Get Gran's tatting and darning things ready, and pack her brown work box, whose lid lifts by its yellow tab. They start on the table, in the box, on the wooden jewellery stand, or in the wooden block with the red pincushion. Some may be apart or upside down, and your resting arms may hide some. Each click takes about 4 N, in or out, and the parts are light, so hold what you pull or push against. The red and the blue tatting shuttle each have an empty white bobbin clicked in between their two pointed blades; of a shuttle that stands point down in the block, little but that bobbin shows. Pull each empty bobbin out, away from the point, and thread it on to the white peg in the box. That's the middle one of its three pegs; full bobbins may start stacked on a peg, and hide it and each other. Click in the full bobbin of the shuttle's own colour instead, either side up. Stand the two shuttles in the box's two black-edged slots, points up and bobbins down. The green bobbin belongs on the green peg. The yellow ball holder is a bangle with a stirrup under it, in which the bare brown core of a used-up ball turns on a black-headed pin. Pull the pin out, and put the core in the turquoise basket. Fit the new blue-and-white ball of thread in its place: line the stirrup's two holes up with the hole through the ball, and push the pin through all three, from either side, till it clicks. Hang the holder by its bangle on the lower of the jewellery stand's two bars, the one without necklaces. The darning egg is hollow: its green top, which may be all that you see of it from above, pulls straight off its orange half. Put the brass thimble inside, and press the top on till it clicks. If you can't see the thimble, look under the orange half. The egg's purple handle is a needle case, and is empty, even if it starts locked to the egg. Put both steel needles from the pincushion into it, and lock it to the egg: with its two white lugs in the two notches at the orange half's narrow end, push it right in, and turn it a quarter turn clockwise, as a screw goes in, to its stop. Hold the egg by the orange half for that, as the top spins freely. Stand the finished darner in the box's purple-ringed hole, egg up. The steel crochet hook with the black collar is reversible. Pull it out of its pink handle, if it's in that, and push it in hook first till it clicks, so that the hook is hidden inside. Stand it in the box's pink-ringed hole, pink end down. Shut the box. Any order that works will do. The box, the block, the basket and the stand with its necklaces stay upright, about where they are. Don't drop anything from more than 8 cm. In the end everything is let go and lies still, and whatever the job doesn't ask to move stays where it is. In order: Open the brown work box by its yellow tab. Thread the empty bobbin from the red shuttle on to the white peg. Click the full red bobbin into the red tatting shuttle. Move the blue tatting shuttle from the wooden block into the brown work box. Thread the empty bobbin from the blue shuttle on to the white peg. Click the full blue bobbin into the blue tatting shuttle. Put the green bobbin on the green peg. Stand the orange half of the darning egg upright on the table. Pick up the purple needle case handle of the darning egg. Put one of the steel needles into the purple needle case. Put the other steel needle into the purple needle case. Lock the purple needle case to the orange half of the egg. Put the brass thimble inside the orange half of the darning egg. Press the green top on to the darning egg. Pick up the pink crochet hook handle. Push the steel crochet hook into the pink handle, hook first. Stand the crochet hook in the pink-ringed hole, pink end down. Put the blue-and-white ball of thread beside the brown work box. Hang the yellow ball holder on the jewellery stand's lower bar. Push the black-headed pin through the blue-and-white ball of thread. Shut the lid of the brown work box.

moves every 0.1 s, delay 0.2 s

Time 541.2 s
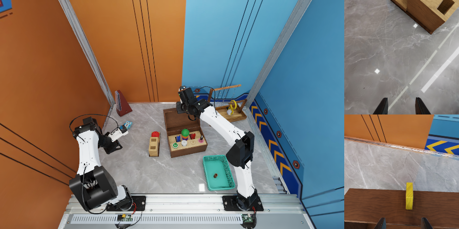C549 R515661404479566572597506523040 L428678346534590527564498424031

R509501505500505498500
R510494502501505499500
R510491501501505499500
R510491501501505499500
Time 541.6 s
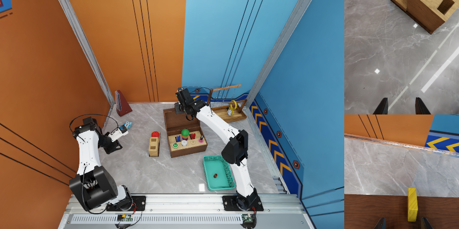C549 R514666407481568571597504522040 L428678346534590527564498424031

R510491501501505499500
R510493501501505499500
R510495501501505498500
R508495501501504499500
